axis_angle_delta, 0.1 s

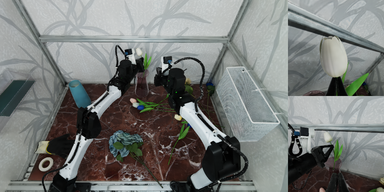R 483 -136 375, 94 33 -10, 32 -94 -8, 0. L 641 -49 319, 90 -44 3, -41 -80 43, 2. Camera -115 -63 885, 64 0 -77, 0 -100 0

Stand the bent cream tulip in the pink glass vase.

right position: 0.0 0.0 0.0
left position: 0.4 0.2 -4.3; rotation: 0.42 0.85 -0.31 11.0; gripper: 0.0
